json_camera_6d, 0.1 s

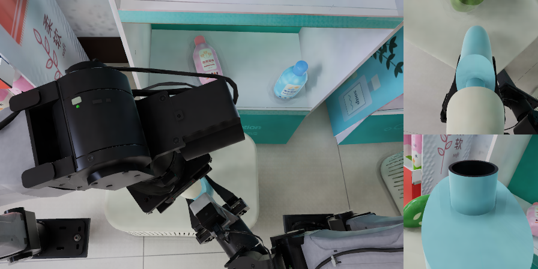R -8 97 566, -59 -72 38, 77 -63 -1, 43. L -30 66 446, 18 33 93, 76 -64 8, 39. Camera 703, 5 -31 -95
{"right": {"position": [-0.008, 0.097, 0.566], "rotation": [-0.243, -0.286, -0.927, 0.773, -0.635, -0.007], "gripper": 0.043}, "left": {"position": [-0.030, 0.066, 0.446], "rotation": [-0.622, -0.691, 0.367, 0.761, -0.644, 0.078], "gripper": 0.039}}

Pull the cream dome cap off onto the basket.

{"right": {"position": [-0.009, 0.095, 0.558], "rotation": [-0.202, -0.300, -0.932, 0.781, -0.624, 0.031], "gripper": 0.000}, "left": {"position": [-0.025, 0.067, 0.454], "rotation": [-0.625, -0.693, 0.358, 0.761, -0.643, 0.083], "gripper": 0.000}}
